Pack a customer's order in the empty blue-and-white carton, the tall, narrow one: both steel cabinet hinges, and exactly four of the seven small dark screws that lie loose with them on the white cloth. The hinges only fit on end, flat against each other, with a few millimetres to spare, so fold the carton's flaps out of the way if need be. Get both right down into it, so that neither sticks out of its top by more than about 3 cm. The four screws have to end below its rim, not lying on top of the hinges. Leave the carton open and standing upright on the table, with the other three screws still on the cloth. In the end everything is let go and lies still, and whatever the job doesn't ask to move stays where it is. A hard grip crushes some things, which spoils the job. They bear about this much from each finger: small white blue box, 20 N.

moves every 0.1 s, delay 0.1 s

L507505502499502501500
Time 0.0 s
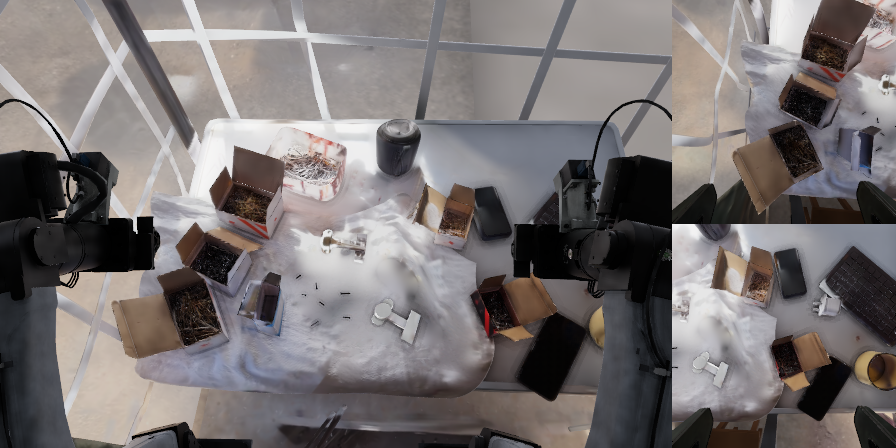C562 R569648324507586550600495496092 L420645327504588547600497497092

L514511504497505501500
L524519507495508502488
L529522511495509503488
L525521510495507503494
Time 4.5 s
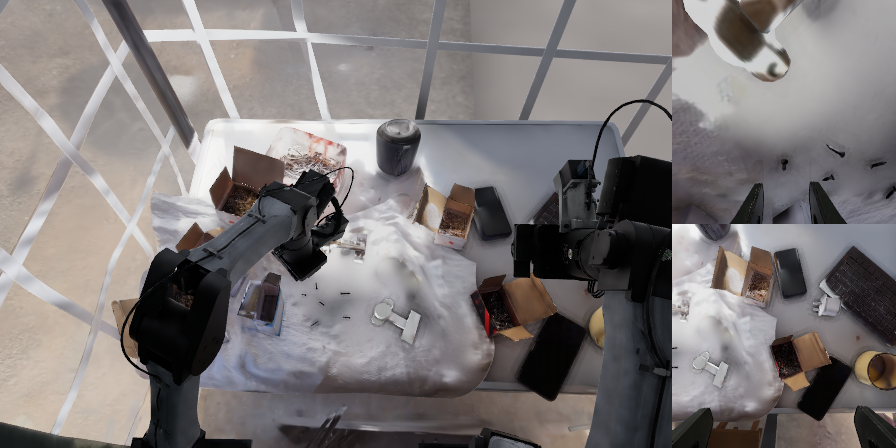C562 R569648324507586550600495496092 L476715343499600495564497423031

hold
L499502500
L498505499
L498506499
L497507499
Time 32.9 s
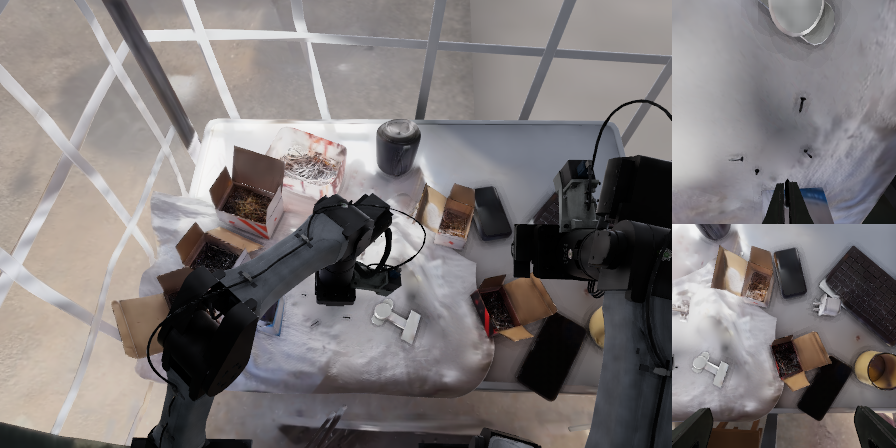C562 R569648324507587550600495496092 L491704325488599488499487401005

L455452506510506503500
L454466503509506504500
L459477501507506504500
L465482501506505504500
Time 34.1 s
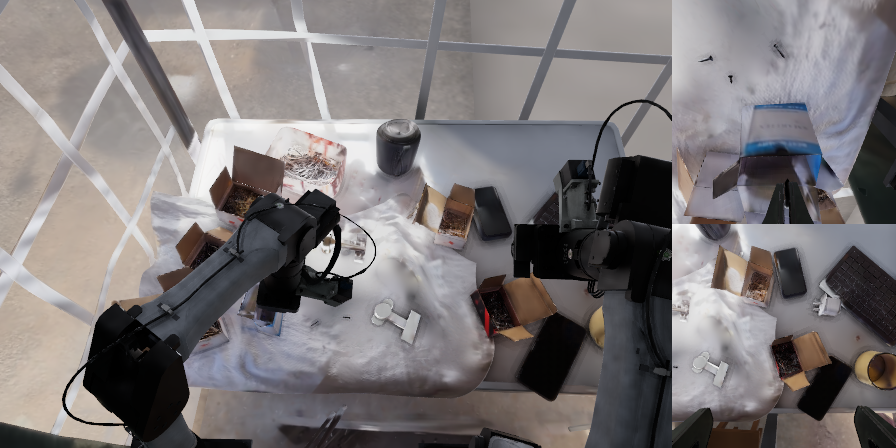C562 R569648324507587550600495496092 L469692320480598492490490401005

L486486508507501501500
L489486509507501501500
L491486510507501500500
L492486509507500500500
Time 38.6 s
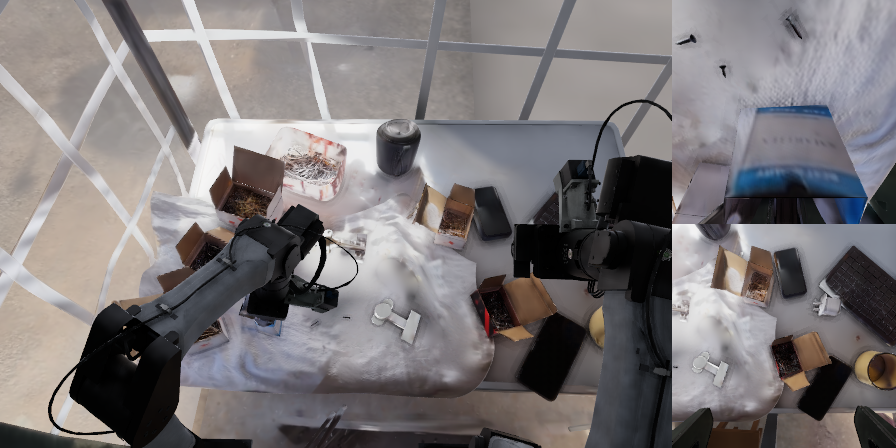C562 R569648324507587550600495496092 L463704322480598498488496401014

L500500500500500500515
L500500499500500500508
hold
hold
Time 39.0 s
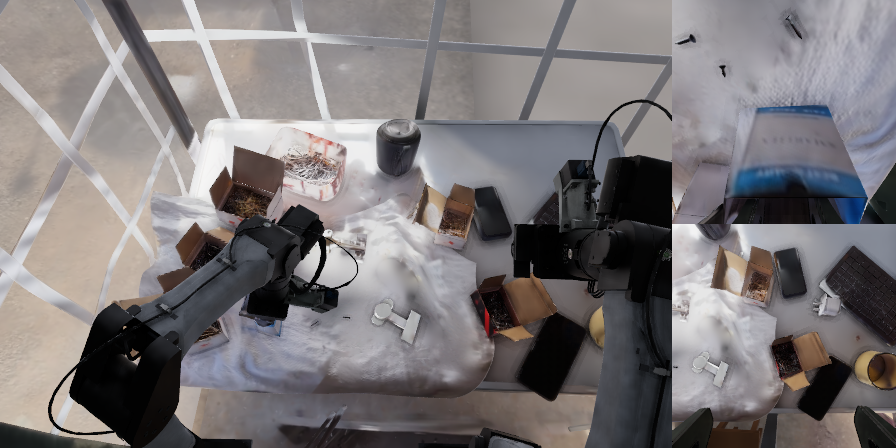C562 R569648324507587550600495496092 L463704322480598498488496401029

hold
L500500500500500500515
L500499500500500500515
L500499500500500500507
hold
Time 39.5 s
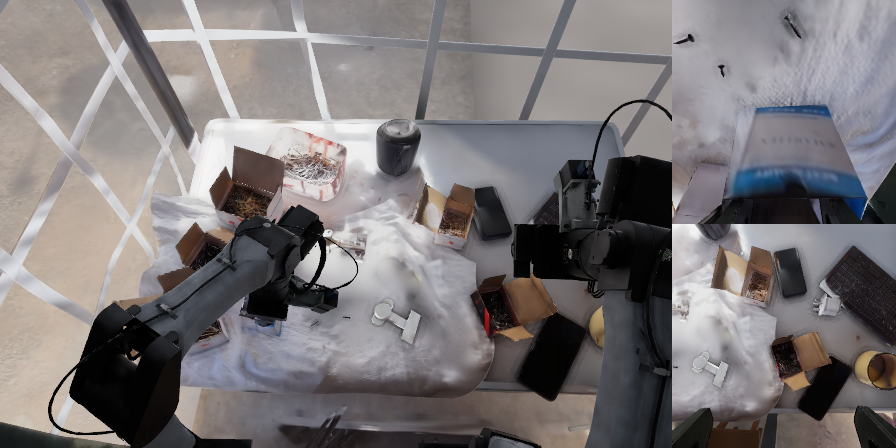C562 R569648324507587550600495496092 L463704322480598498488496401044

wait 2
L501499501500505500500
L501500501500511500500
L500500500500515500500
L499499500500518500500
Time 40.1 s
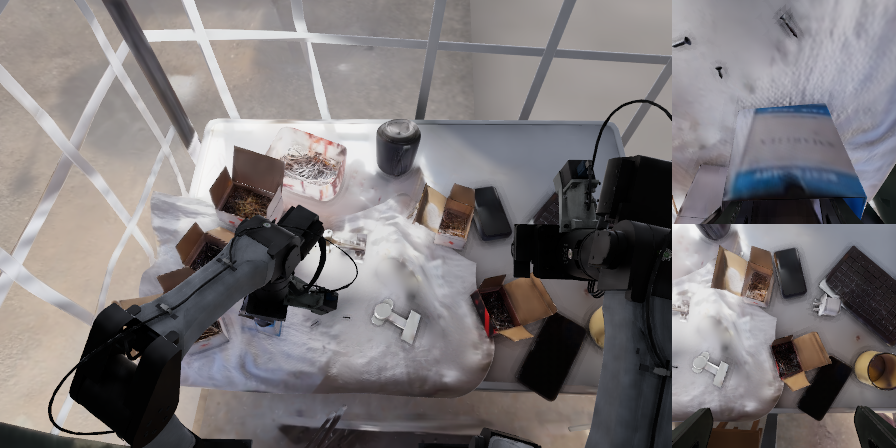C562 R569648324507587550600495496092 L463704322479598498484495402044

L500498501501519499500
L501495502502519498500
L501494502502520498500
L501493502502520498500
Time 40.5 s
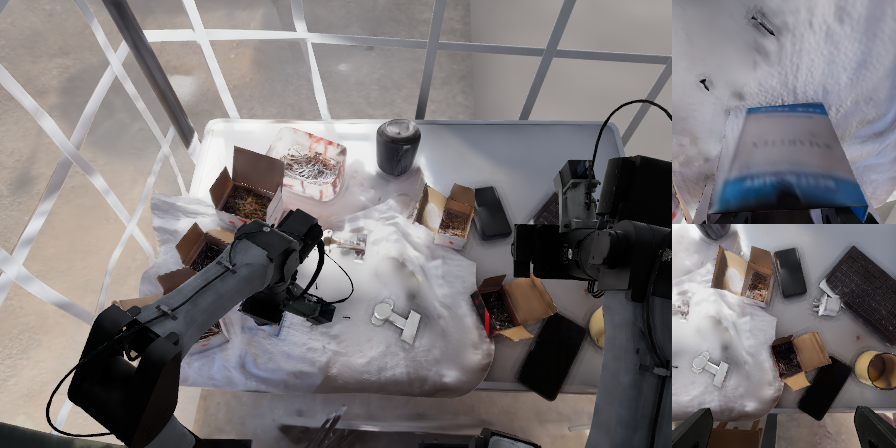C562 R569648324507587550600495496092 L463706322479598500467493406044

L501494502502520499500
L501494501502520499500
L501495501502520499500
L501494501502520499500
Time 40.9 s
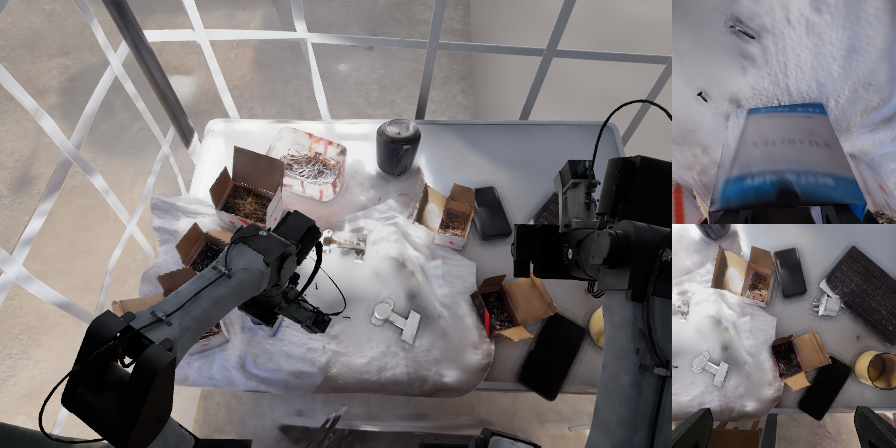C562 R569648324507587550600495496092 L462705322480598503451493413044

L501494501502520499500
L501494501502520499500
L502495501502521498500
L502495501502521498500
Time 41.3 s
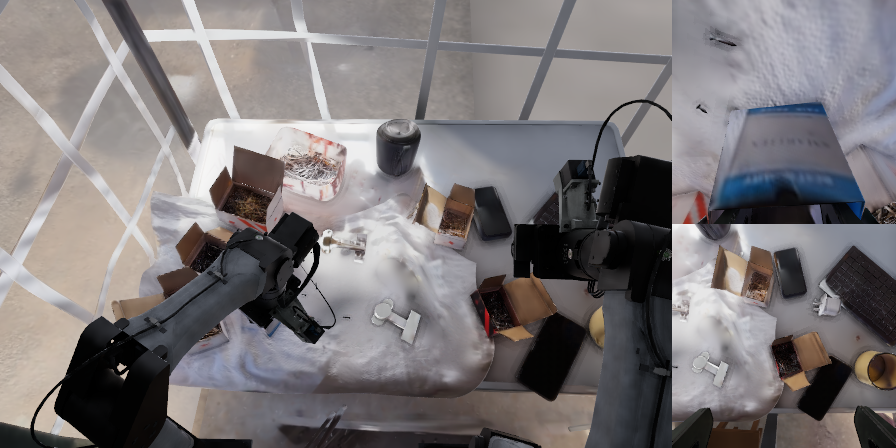C562 R569648324507587550600495496092 L462705322482598507436493423044

L501495500502521499500
L502495500501520499500
L502495500501520498500
L502495501501520498500
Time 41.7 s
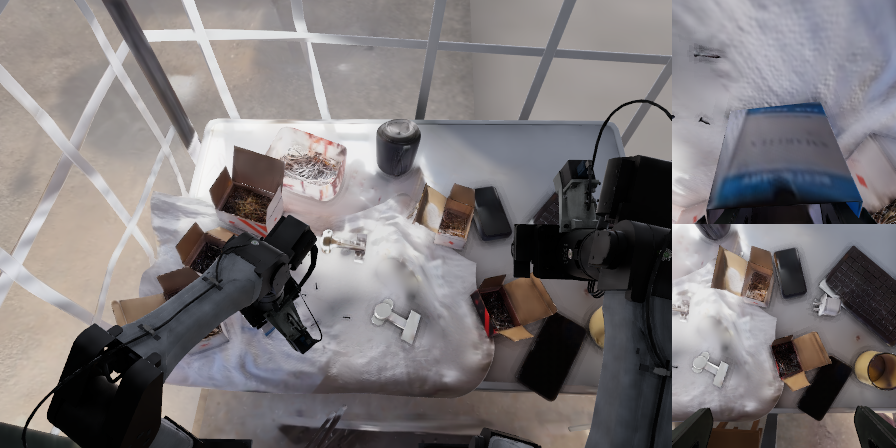C562 R569648324507587550600495496092 L462705322483598510423494437044

L503495500501515498500
L503496499501510498500
L503496499501505497500
L503496499501503497500
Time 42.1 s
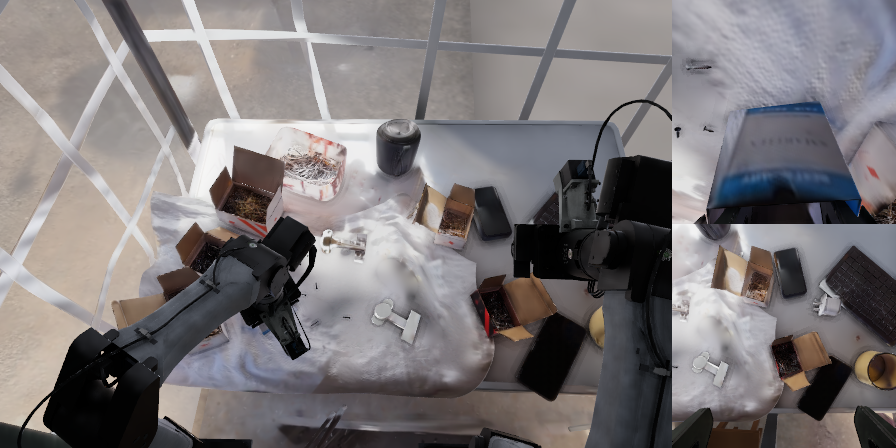C562 R569648324507587550600495496092 L463705322484598512415493448044

L503496500501502497500
L503496500501502497500
L503496500501501497500
L502497500
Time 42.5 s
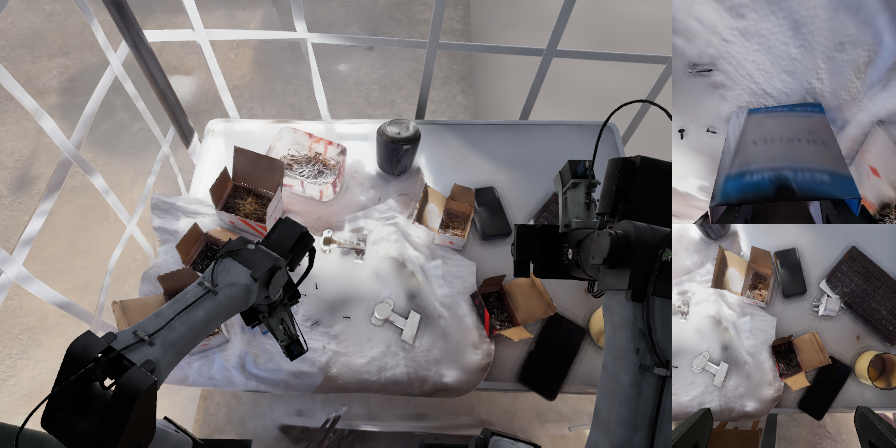C562 R569648324507587550600495496092 L463705321486598513414494450044

hold
hold
hold
hold
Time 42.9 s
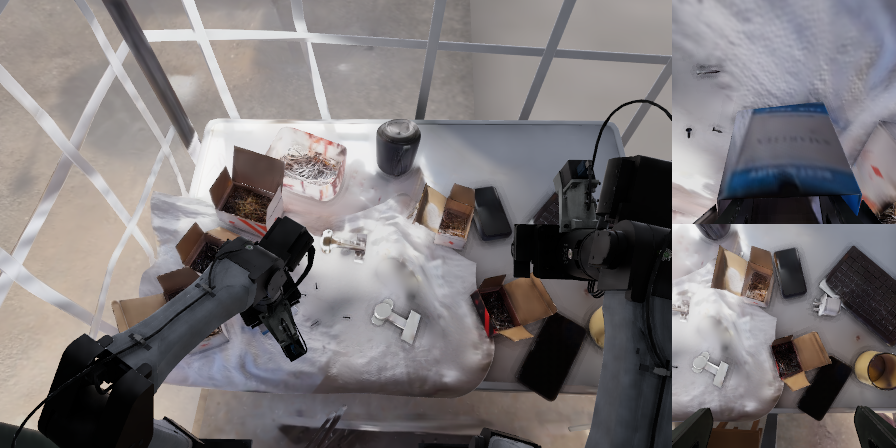C562 R569648324507587550600495496092 L464704321488598513413496450044

L500486499500500501488
L501472499500499501488
L512459501501494499482
L525453505504489496488
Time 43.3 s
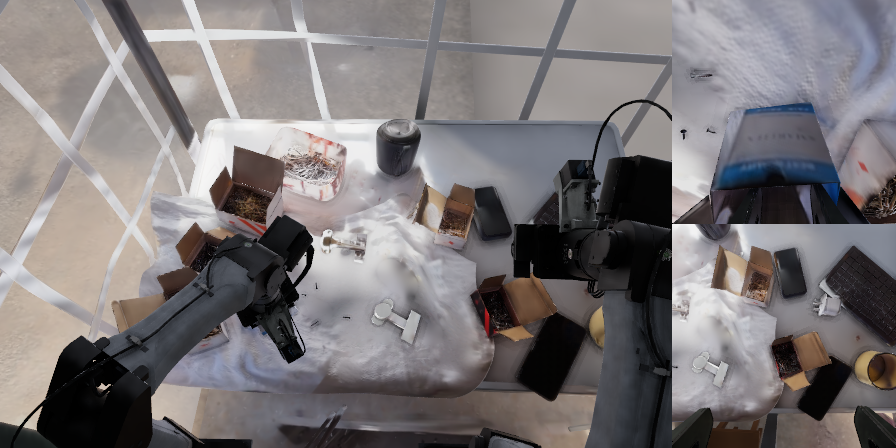C562 R569648324507587550600495496092 L463700320486598510414493450029

L535467505503482495495
L541483503501477495500
L542498501497473496500
L541504499496471497500
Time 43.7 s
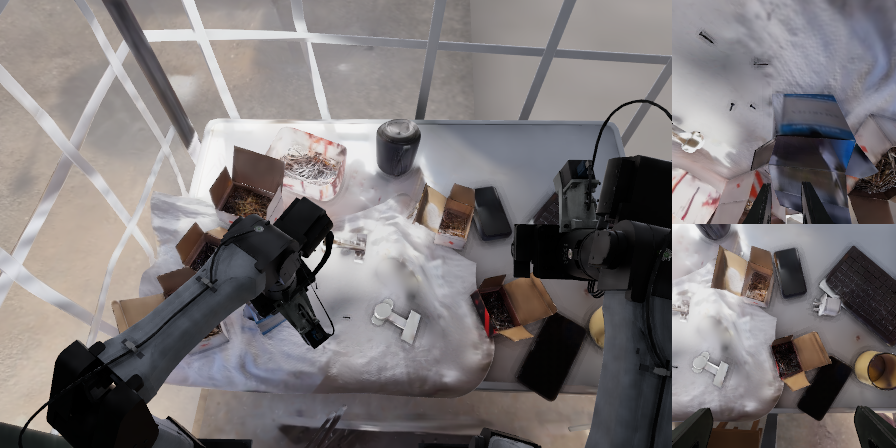C562 R569648324507587550600495496092 L472690321489599512422499438021

L541504500496470497505
L542503500497470496505
L541506500497470496500
L540508498497471496500
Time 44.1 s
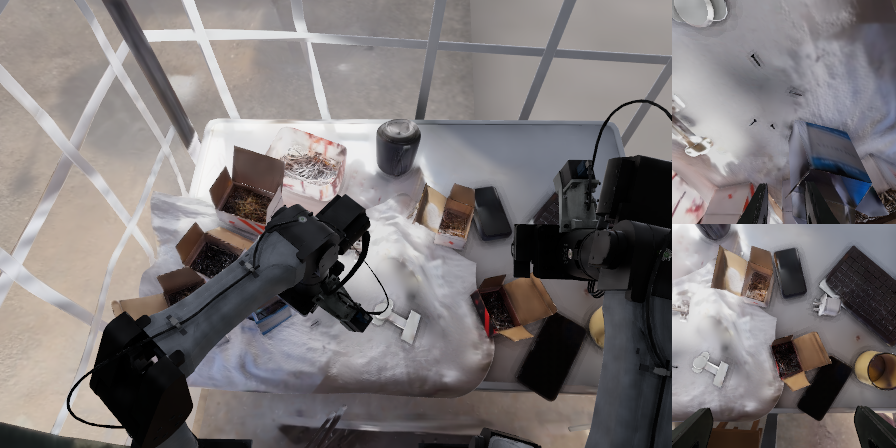C562 R569648324507587550600495496092 L485691322490599506440499420025

L537514497496471497500
L535519497496471497500
L527530497496473497500
L521538498497475497500
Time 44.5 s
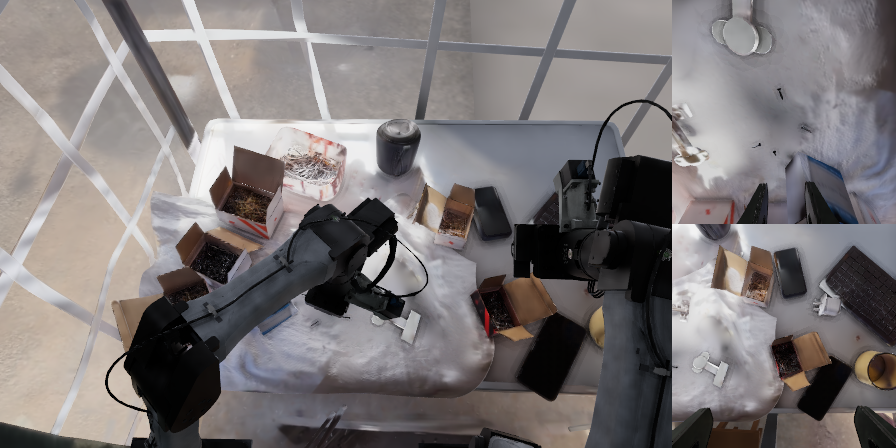C562 R569648324507587550600495496092 L495695321493600501463498407025

L512536496496480499500
L504541492494485502500
L503540493495489502500
L502539493496491502500
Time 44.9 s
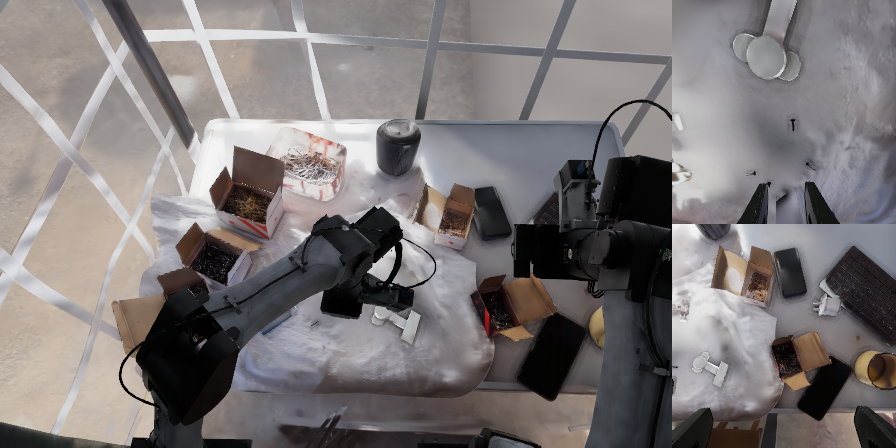C562 R569648324507587550600495496092 L498705322498600500481499402025

L500533493496493502500
L500529493497495503500
L500525494497497503500
L500524495497498503500
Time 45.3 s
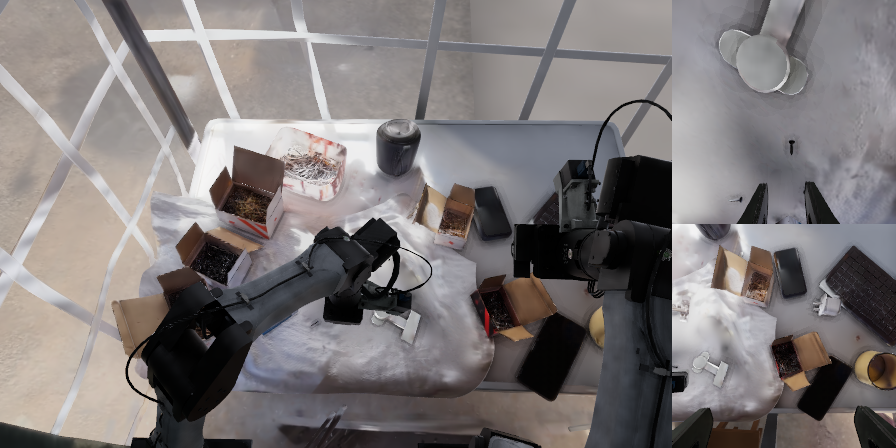C562 R569648324507587550600495496092 L498712322499600499487499401025

L500522495497499503500
L500520495497499503500
L500520495497499503500
L500520495498499502500
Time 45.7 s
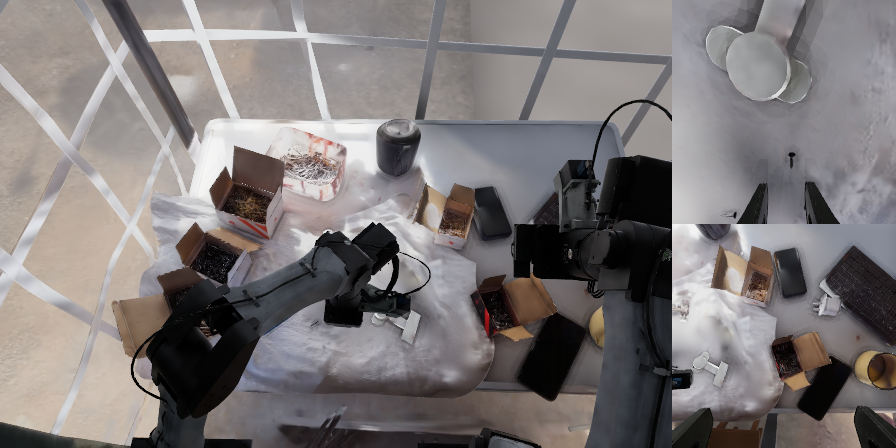C562 R569648324507587550600495496092 L498716322499600498488498401025

L500520495498499503500
L499516494497499503500
L500513495497499503500
L500512495498499503500
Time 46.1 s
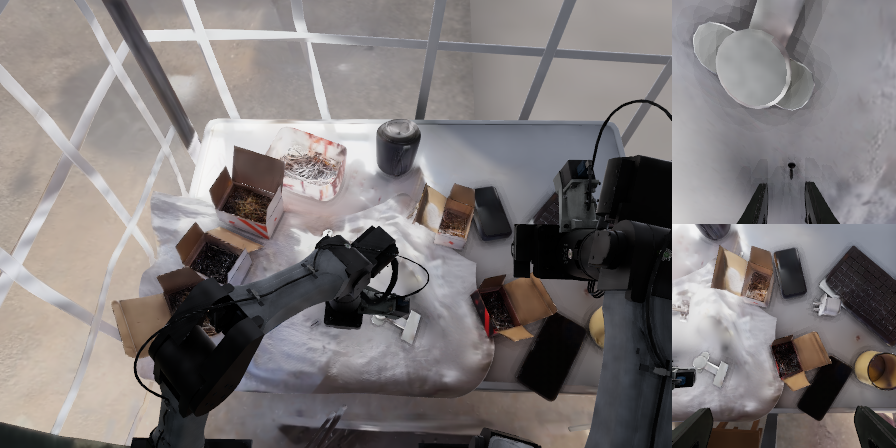C562 R569648324507587550600495496092 L498718321499600498488498401025

L500511495498499502500
L500511495498500503500
L500511495498500503500
L501509496
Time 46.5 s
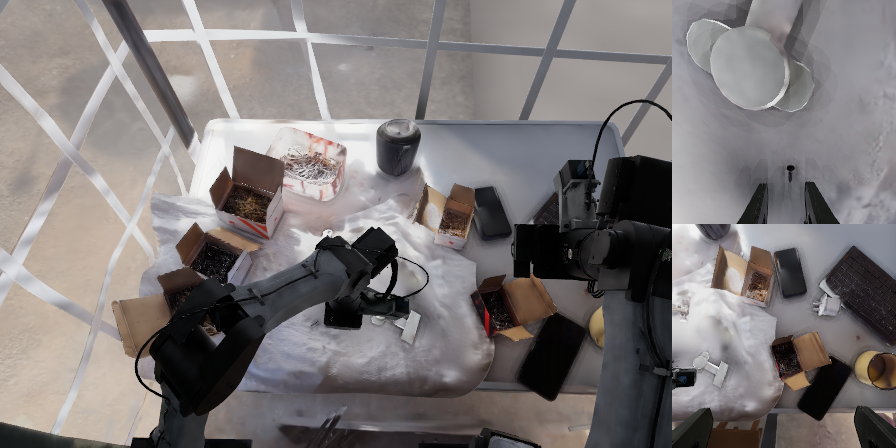C562 R569648324507587550600495496092 L498720321498600497488497401025

L501505498
hold
hold
hold
